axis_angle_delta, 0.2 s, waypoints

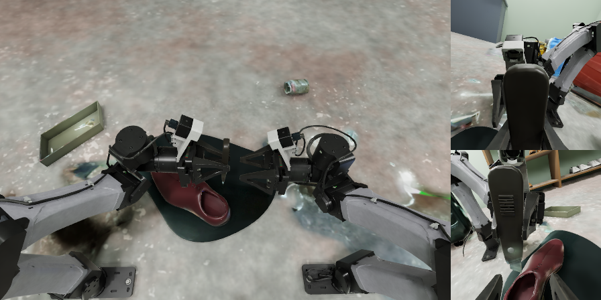R 228 -61 211, 6 100 -5, 96 -7 -29, 52. L 224 -10 250, -7 -100 3, -96 8 28, 29. Camera -4 1 724, 48 -3 -88, -1 -100 2

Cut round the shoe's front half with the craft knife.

right position: 0.0 -0.5 1.0; rotation: -0.26 0.26 0.93 3.4; gripper: 5.3
left position: 1.0 0.6 -0.2; rotation: 0.99 0.14 -0.05 5.3; gripper: 0.0
